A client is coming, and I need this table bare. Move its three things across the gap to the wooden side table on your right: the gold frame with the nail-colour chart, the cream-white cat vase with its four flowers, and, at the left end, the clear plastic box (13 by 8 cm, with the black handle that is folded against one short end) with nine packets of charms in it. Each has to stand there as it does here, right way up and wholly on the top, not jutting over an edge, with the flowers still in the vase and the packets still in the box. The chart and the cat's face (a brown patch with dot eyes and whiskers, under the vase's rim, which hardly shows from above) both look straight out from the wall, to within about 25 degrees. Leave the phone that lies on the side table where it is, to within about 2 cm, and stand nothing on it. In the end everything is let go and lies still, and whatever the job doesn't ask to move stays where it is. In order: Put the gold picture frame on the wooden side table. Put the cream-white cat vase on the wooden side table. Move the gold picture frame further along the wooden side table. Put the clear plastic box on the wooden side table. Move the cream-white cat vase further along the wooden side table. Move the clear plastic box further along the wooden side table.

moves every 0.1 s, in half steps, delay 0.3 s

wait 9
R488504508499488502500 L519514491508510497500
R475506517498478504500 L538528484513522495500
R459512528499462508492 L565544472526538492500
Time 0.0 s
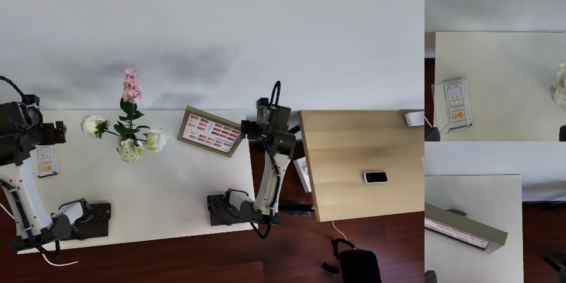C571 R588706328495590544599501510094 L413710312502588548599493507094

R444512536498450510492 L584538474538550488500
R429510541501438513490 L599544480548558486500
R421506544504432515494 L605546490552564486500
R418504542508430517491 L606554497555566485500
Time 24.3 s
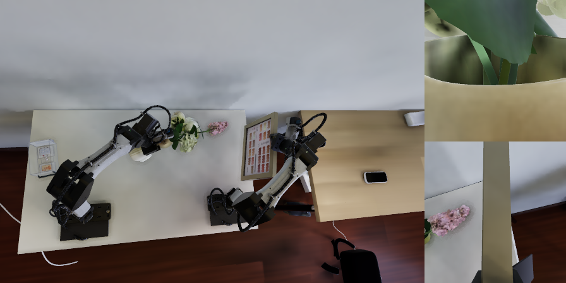C571 R617722323481579558596528493019 L494769315542590508535492407054

L549380537539492436500
L546378538539492436500
L545378537541492437500
L544378535541492437500
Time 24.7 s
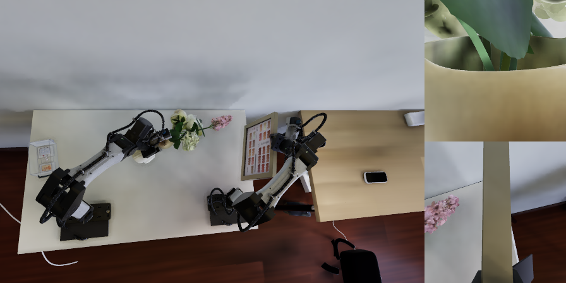C571 R617722323481579558596528493019 L497766314556581515538491408053

L542378534542492440500
L540378533544494441500
L540376533543494443506
L538374532545494443500
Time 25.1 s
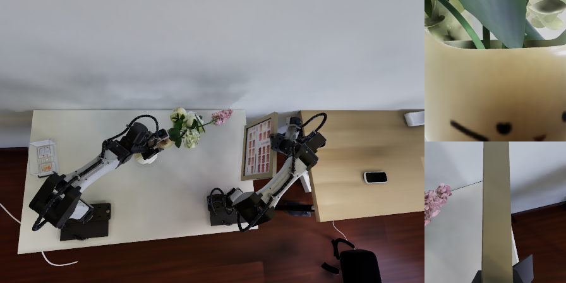C571 R617722323481579558596528493019 L499764314566571525543491410052

L537372530547494444500
L535370529549492445500
L536372527549492445500
L532376527550490448500
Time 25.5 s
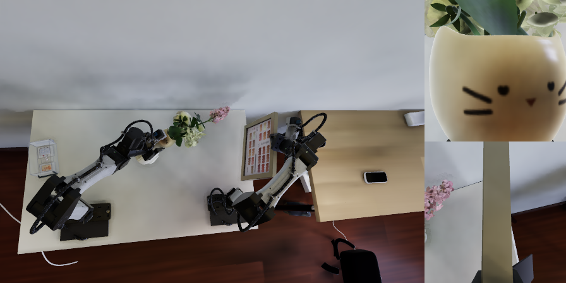C571 R617722323481579558596528493019 L500764315572561532548490413052

L527378527549488449500
L523384528548484451500
L518388528545484452500
L516392529545482452500
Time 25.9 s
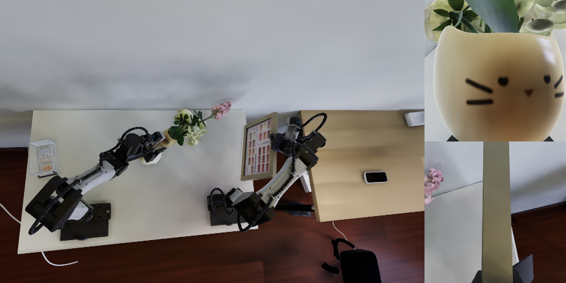C571 R617722323481579558596528493019 L502762315578549540550491414052

L513396530545480454500
L510402526546478457500
L505406524543478458500
L498412523542478460500
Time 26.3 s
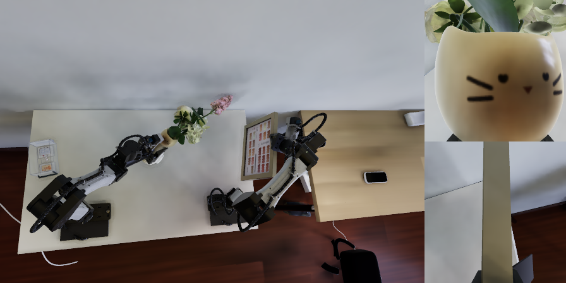C571 R617722323481579558596528493019 L504760315579538548554493416052

L494416524537476462500
L492420523534478467500
L491424520531478470500
L489426519527482473500
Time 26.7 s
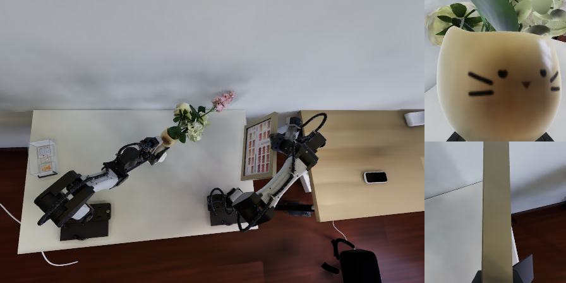C571 R617722323481579558596528493019 L506758316579525556558496419053

L489428519525486474500
L489428519521488477500
L492430518521490477500
L492430518521490478500
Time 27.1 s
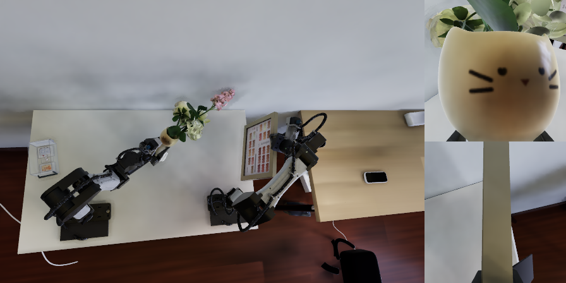C571 R617722323481579558596528493019 L506758316577519561562498422053

L493430516521490478500
L496432514521492478500
L500432511521496478500
L503432508520498480500
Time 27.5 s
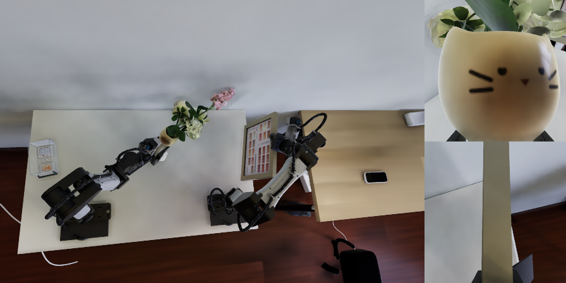C571 R617722323481579558596528493019 L505757317576519562564498423053

L506434505520500480500
L507438503519502482500
L505442504516502483500
L505452502515502487500
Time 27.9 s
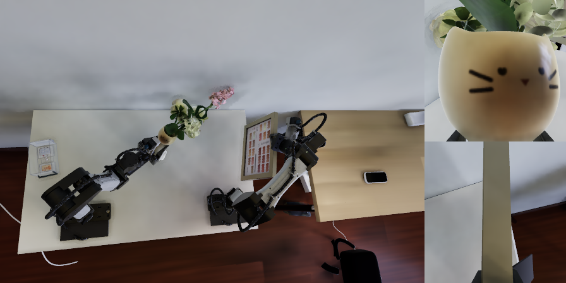C571 R617722323481579558596528493019 L504757318574517565566498425053

L506462501511502490500
L504472500508502492500
L504482500504502495500
L504490500
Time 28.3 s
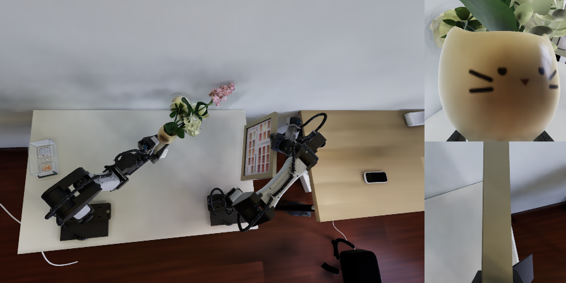C571 R617722323481579558596528493019 L505752318575509566566499425053

L504494500
L504494500
L503494499
L503494499
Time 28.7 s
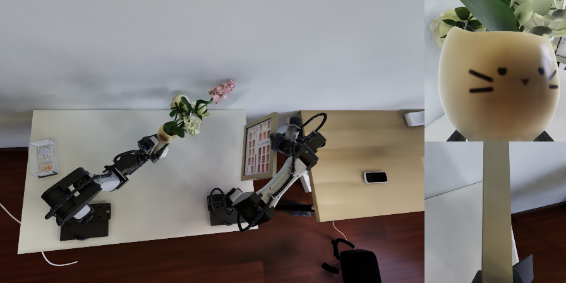C571 R617722323481579558596528493019 L505750319575507566566499425053

L503494499
L503494499
L502494501
L502496501
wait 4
L497502501499498502500
